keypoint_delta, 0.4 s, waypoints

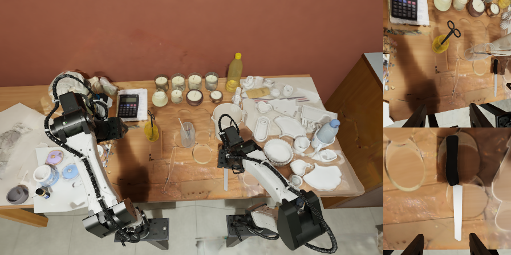R 127 892 371, -11 96 25, 99 14 -10, 49. L -259 675 404, 26 83 49, 95 -30 0, 49. Camera 1000, -2 85 52, 100 2 0

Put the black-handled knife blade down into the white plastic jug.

R494541507521497530532480539 L500500500504499500496502500
